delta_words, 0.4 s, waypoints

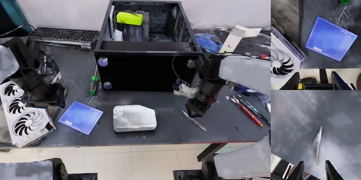R 233 505 305, -1 100 1, 70 0 71, 38. L -273 436 287, 0 99 12, 100 0 3, 57. Camera 564, 1 77 63, 100 -1 0

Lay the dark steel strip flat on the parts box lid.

R right 7 down 20 near 5 tipnear 2 ccw 1 tipright 1 close 1 L right 0 tipaway 0 open 1
